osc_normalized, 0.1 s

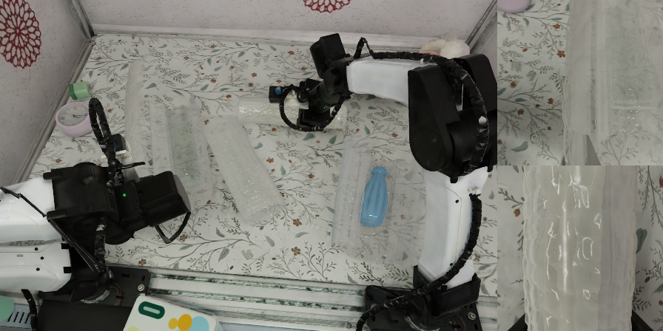R 445 -84 34, 30 33 -90, 95 -2 31, 67. L 157 231 119, 64 18 -75, 33 -94 6, 5. Camera -121 3 692, 52 4 -85, 8 -100 0

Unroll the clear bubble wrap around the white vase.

[-0.003, 0.032, 0.002, -0.003, 0.000, -0.113, 0.44, -0.003, 0.029, 0.060, 0.000, 0.000, -0.009, 1.00]
